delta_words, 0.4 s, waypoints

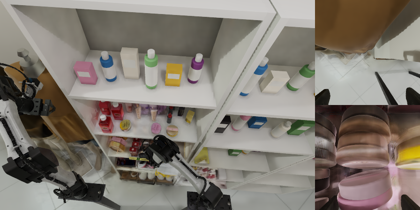R 11 1268 442, 0 84 55, 100 4 -6, 76. L -493 653 426, 6 88 47, 100 -2 -9, 94. Camera 1315, 2 82 57, 100 -2 0

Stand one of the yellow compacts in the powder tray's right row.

R left 8 up 75 near 38 tipaway 3 cw 2 tipleft 3 open 8 L right 0
